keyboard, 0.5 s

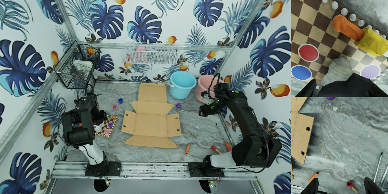R 403 648 422, -7 97 23, 97 1 25, 71. L -303 785 423, 1 100 1, 95 -1 30, 73. Camera 854, 2 76 64, 100 -3 0

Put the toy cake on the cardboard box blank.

R> x1 L> d1 x1
